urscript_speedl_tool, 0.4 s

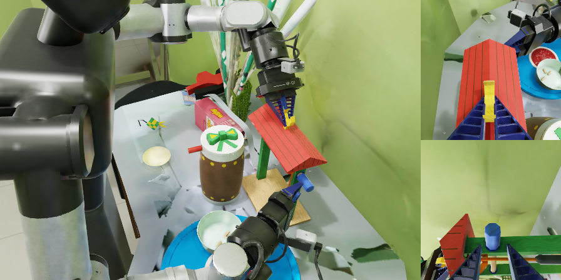R 218 640 530, 71 1 70, 0 100 -1, 35. L 198 538 670, 24 64 -72, -95 -1 -32, 12. Camera 851, 0 67 75, 100 0 0

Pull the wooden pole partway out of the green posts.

speedl(in_tool([-0.001, -0.002, 0.021, 0.00, 0.00, 0.00]), a=5) # right
rq_move(167) # right
speedl(in_tool([0.000, 0.000, 0.000, 0.00, 0.00, 0.00]), a=5) # left
rq_move(255) # left
